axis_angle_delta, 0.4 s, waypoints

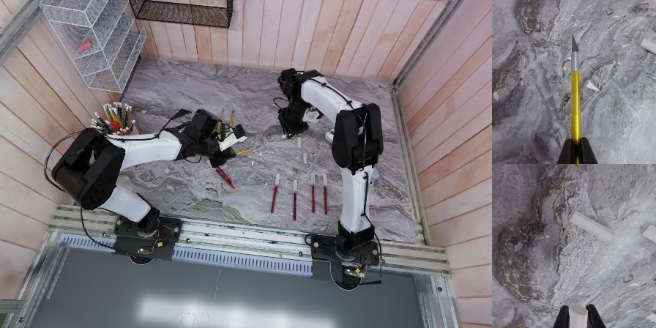R 364 -111 66, -4 3 -100, -87 -49 2, 11. L 257 76 70, 31 -59 -75, -88 -47 0, 7. Camera -192 -1 850, 47 3 -88, 11 -99 2

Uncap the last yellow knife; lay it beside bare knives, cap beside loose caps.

right position: -2.4 -1.4 -0.4; rotation: 0.09 0.04 1.00 28.1; gripper: 0.0
left position: 6.2 5.4 -0.7; rotation: -0.01 -0.04 1.00 28.6; gripper: 0.0
